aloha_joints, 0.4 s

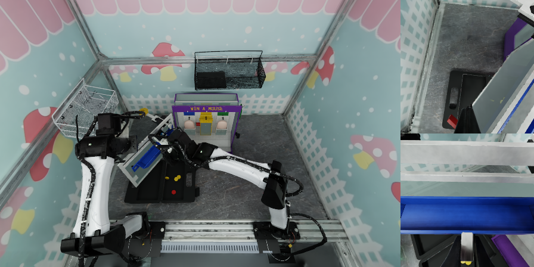R joints 63 113 105 -27 3 2, 273 201 249, 42 71 -57, 86 -51 0, 12. L joints 5 68 89 -75 -1 0, 270 335 304, 57 8 -82, 12 -99 -1, 0. Camera -126 37 881, 62 1 -78, 0 -100 -1
[0.086, 1.194, 1.546, -1.303, -0.021, -0.003, 0.00, 1.096, 1.977, 1.839, -0.465, 0.053, 0.027, 0.13]

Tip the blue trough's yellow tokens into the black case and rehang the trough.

[0.086, 1.194, 1.546, -1.303, -0.021, -0.003, 0.00, 1.102, 1.983, 1.857, -0.475, 0.043, 0.015, 0.00]
